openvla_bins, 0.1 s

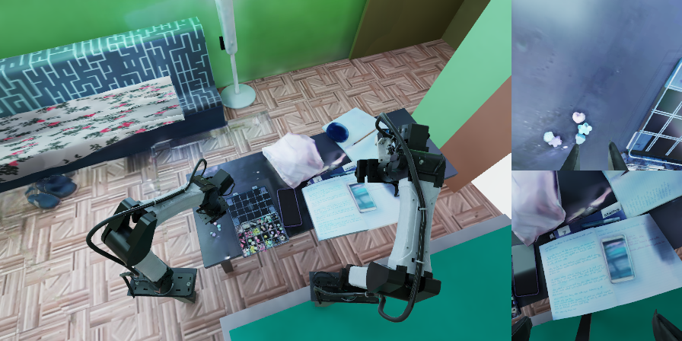R 348 8 793, 1 6 100, 100 1 -1, 92. L -144 176 1001, 5 50 87, 79 -55 27, 20. Camera 993, -1 -52 -85

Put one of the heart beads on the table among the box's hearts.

128 128 128 128 128 128 255 128 129 130 128 128 127 59
